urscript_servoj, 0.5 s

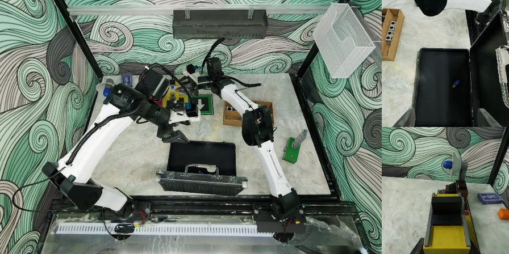R joints 24 153 137 -7 -67 -25, 516 104 179, -6 99 -15, 100 7 6, 34. L joints -34 83 98 -79 34 51, 200 57 306, -3 -67 -74, -100 5 -1, 61. Camera -136 26 888, 52 2 -85, 1 -100 -2
servoj([0.4242, 2.6630, 2.3943, -0.1270, -1.1735, -0.4436]) # right
rq_move(159) # right
servoj([-0.5930, 1.4546, 1.7129, -1.3759, 0.6013, 0.8864]) # left
rq_move(83) # left

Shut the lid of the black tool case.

servoj([0.4336, 2.7519, 2.4107, -0.1346, -1.0168, -0.4017]) # right
rq_move(205) # right
servoj([-0.9516, 1.2470, 1.5071, -1.2684, 0.4285, 0.5645]) # left
rq_move(81) # left
